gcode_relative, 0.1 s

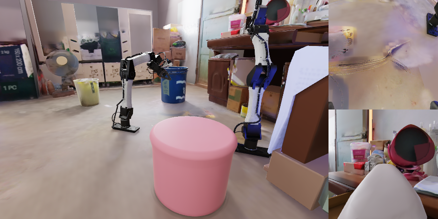R 358 -366 712, 93 -9 36, -11 -99 1, 56. L 304 178 333, 3 -82 -58, -95 -20 23, 93. Camera -900 -239 512, 88 34 -32, 36 -93 0

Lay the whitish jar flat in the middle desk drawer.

T1 G91 G1 X0.4 Y0.0 Z0.2 A0.0 B0.0 C0.0 S14.8
T2 G91 G1 X0.0 Y0.0 Z0.0 A0.0 B0.0 C0.0 S93.3
